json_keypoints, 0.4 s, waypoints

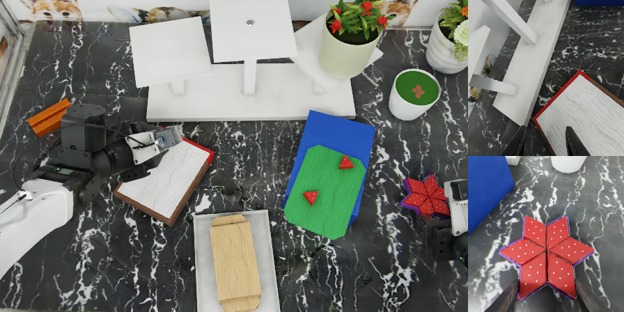R 250 -368 45, 74 13 -66, 20 -98 2, 58. L 372 163 109, 61 -52 -59, -79 -34 -51, 39. Camera -17 6 836, 44 1 -90, 2 -100 -1
{"right": {"points": [161.5, -383.7, 125.0, 242.1, -329.5, 44.5, 257.6, -406.2, 46.4]}, "left": {"points": [299.1, 226.0, 179.8, 348.9, 152.9, 93.4, 395.8, 173.3, 123.6]}}

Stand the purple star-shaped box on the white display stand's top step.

{"right": {"points": [223.6, -328.0, 270.6, 294.7, -270.1, 186.4, 316.0, -332.3, 187.4]}, "left": {"points": [299.3, 225.9, 179.8, 348.9, 152.7, 93.4, 396.0, 173.2, 123.7]}}
